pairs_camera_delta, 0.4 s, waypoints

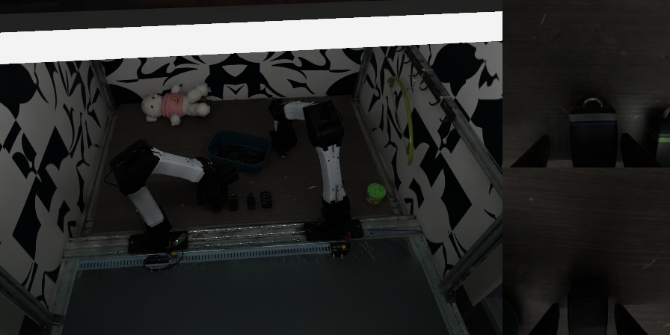R 127 -78 1554, -1 53 84, 99 -12 9, 50. L -139 123 1374, -3 37 93, 100 -5 6, 65. Camera 1138, 0 -66 -75

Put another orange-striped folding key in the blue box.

R: position x=+0 y=+0 z=+0 rotation rx=+0.1 ry=+0.0 rz=+0.0 grip=-43 | L: position x=-10 y=-11 z=-19 rotation rx=+0.0 ry=+0.2 rz=-0.3 grip=+1
